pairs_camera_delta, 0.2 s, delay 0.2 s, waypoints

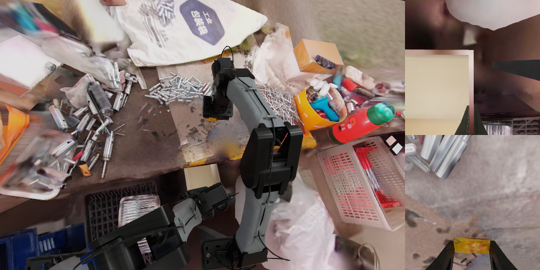R 36 -69 762, -20 31 93, 98 10 18, 43. L 10 253 769, 18 27 95, 19 93 -30, 3. Camera 700, 20 -32 -93

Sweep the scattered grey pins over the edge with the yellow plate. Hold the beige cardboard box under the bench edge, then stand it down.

R: position x=+0 y=-1 z=-2 rotation rx=+0.6 ry=-0.2 rz=-0.2 grip=-10 | L: position x=+3 y=-6 z=-1 rotation rx=+1.0 ry=+0.8 rz=-0.3 grip=-3
